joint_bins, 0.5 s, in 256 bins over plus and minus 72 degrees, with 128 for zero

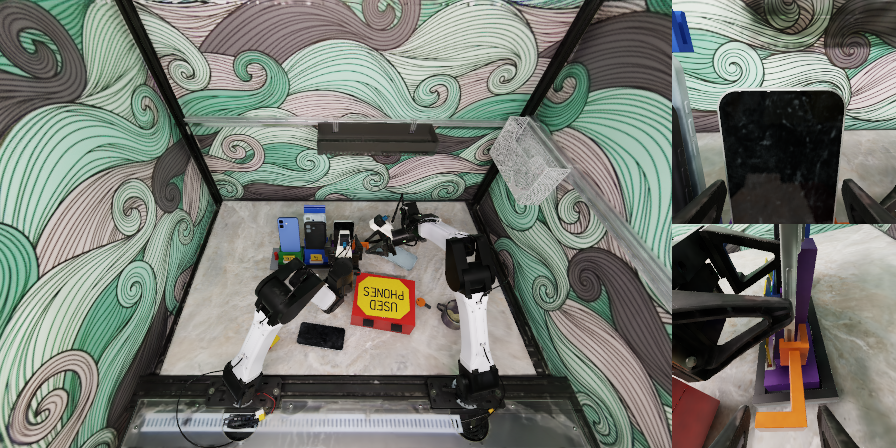R joints 11 136 101 -41 -65 -62, 443 -62 85, -7 91 -41, 98 -1 -18, 47. L joints -44 128 56 75 -44 2, 446 29 133, 100 -1 4, -1 -100 0, 82. Camera -120 60 894, 64 0 -77, 0 -100 1

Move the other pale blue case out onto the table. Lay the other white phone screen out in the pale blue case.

128 128 128 128 128 128 130 128 128 128 128 127 128 225
